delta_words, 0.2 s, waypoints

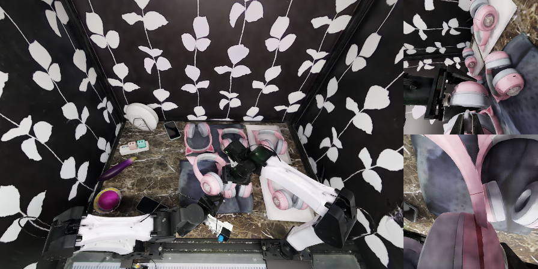R 130 719 340, -26 96 12, 97 25 3, 57. L 80 679 243, 75 32 58, -25 95 -20, 10. Camera 897, 1 77 64, 100 -2 0

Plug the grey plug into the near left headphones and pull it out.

R close 40 L left 6 down 2 away 7 tipaway 1 ccw 3 tipleft 1 close 10
